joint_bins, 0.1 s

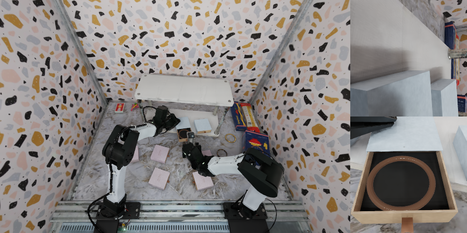R joints 52 99 40 24 38 24, 331 -44 90, 88 13 -45, 14 -99 0, 43. L joints -25 118 75 10 22 -57, 479 11 112, 55 -67 -50, 5 -58 82, 5. Camera -117 52 870, 64 -2 -77, -1 -100 2

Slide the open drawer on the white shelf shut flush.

124 135 137 125 125 126 119 128 128 127 129 128 128 12
